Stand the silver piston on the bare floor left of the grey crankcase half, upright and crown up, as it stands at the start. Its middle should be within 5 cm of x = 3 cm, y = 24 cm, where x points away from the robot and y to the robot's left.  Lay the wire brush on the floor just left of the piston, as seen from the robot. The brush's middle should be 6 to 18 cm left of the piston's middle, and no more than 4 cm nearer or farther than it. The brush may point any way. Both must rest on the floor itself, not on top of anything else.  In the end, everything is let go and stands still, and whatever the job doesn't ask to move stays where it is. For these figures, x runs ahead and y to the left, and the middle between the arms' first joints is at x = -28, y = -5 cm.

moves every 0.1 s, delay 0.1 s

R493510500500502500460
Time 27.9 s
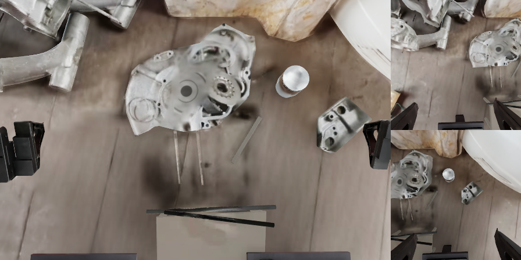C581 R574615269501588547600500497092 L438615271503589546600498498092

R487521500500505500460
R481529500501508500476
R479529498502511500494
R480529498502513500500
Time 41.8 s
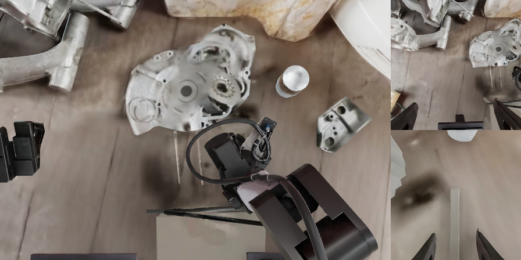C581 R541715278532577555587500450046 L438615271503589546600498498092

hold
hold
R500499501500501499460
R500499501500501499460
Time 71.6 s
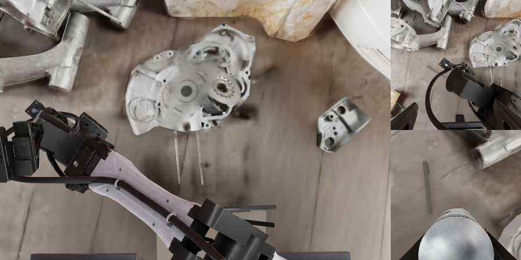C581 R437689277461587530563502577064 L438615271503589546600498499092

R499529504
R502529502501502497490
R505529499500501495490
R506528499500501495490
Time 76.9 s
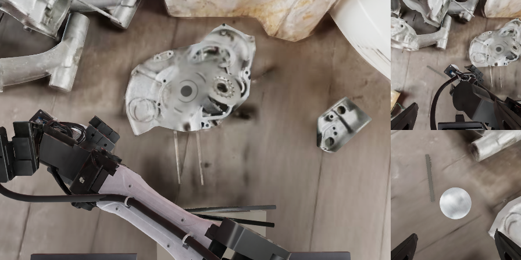C581 R443682272463587532565500576091 L438615271503589546600497499092

done
